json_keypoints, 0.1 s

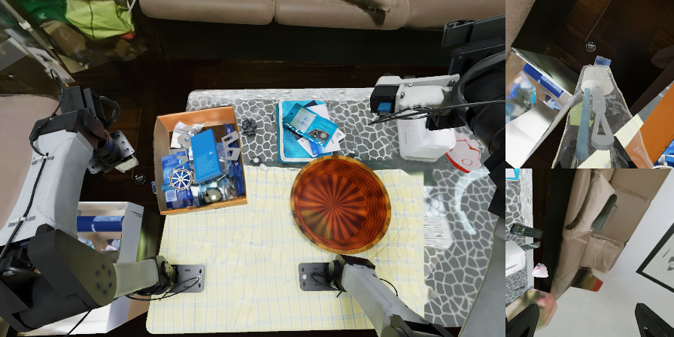R 314 -283 466, 90 -16 -41, 44 29 85, 92. L 299 356 144, 16 27 -95, 59 -79 -12, 30. Camera 54 1 736, 34 -1 -94, -1 -100 1
{"right": {"points": [206.2, -264.7, 515.4, 289.4, -299.8, 418.6, 338.6, -267.1, 513.4]}, "left": {"points": [280.3, 324.3, 257.7, 314.3, 336.2, 140.5, 284.3, 376.2, 146.7]}}

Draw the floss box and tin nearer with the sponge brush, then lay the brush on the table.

{"right": {"points": [206.5, -264.8, 515.6, 289.4, -299.8, 418.4, 338.9, -267.1, 513.6]}, "left": {"points": [278.4, 305.8, 312.8, 319.7, 329.6, 200.1, 289.1, 364.6, 206.1]}}
